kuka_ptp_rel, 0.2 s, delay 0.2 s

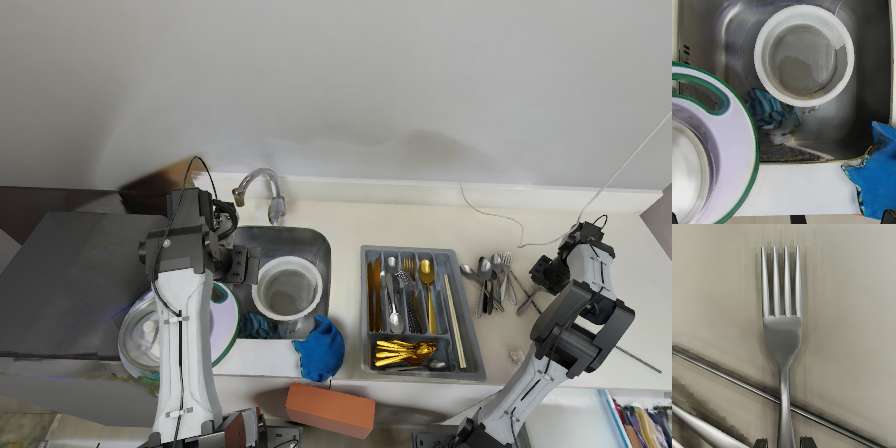R joints -35 125 105 -56 3 10, 390 -511 69, 17 -18 -97, -70 -71 1, 16. L joints 13 78 98 -85 6 12, 274 277 293, 43 -1 -90, 0 -100 1, 92. Camera -69 72 877, 63 0 -78, 3 -100 3

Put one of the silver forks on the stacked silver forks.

R: PTP_REL {A1 -0.06, A2 0.34, A3 0.53, A4 -0.17, A5 -0.01, A6 -0.07}
R: GRIP(16.8)
